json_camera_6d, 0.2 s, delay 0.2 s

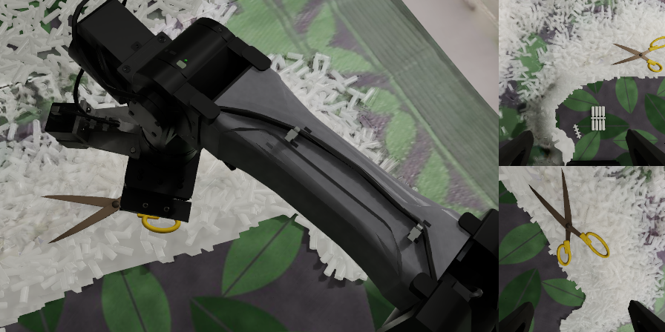R -96 -2 670, -21 25 95, 16 -95 28, 92. L -311 108 509, -11 4 99, 96 -24 12, 92. Camera 807, 0 -46 -89
{"right": {"position": [-0.096, -0.002, 0.670], "rotation": [-0.964, -0.209, -0.163, 0.158, -0.947, 0.281], "gripper": 0.092}, "left": {"position": [-0.311, 0.108, 0.509], "rotation": [-0.243, -0.970, 0.011, 0.963, -0.240, 0.121], "gripper": 0.092}}

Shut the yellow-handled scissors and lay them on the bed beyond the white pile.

{"right": {"position": [-0.149, 0.015, 0.699], "rotation": [-0.965, 0.033, -0.261, -0.115, -0.945, 0.307], "gripper": 0.092}, "left": {"position": [-0.311, 0.108, 0.509], "rotation": [-0.243, -0.970, 0.010, 0.963, -0.240, 0.121], "gripper": 0.092}}
